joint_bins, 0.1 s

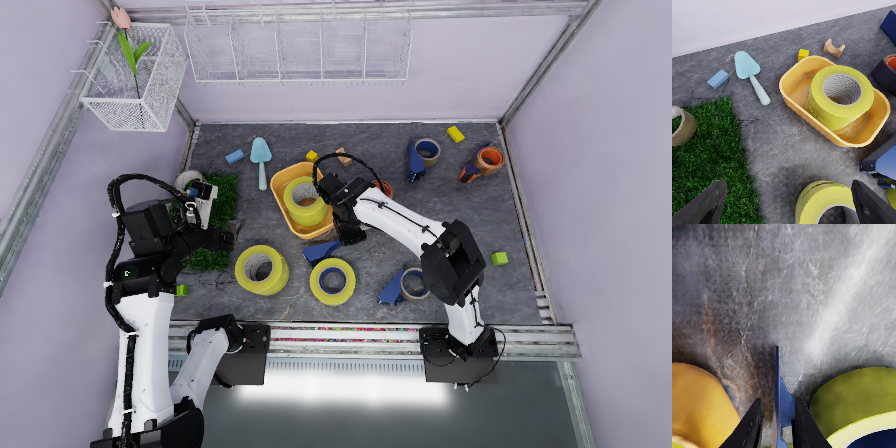R joints 45 121 98 -66 -5 114, 278 -4 60, -6 8 -100, -94 -34 3, 23. L joints 12 50 54 -48 23 21, 266 287 234, 71 -26 -65, -33 -94 1, 91. Camera 0 0 851, 38 3 -93, 2 -100 -3

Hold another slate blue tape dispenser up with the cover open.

128 128 131 124 128 128 67 128 128 128 128 128 128 254
